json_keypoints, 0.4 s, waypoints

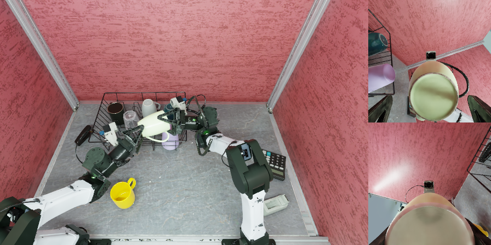R 389 26 272, -6 99 12, 27 13 -95, 82. L 344 94 263, 78 -62 12, -28 -16 95, 97. Camera -107 -58 879, 63 -1 -78, 0 -100 1
{"right": {"points": [395.7, -92.6, 257.7, 374.9, 19.8, 320.2, 402.4, 32.9, 223.3]}, "left": {"points": [250.4, 168.4, 248.6, 327.2, 84.7, 318.9, 360.1, 104.0, 207.9]}}

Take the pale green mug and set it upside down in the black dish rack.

{"right": {"points": [396.0, -92.5, 259.5, 380.8, 22.5, 302.4, 397.1, 30.3, 244.7]}, "left": {"points": [275.4, 153.8, 255.8, 351.1, 70.0, 327.4, 385.4, 88.8, 216.4]}}
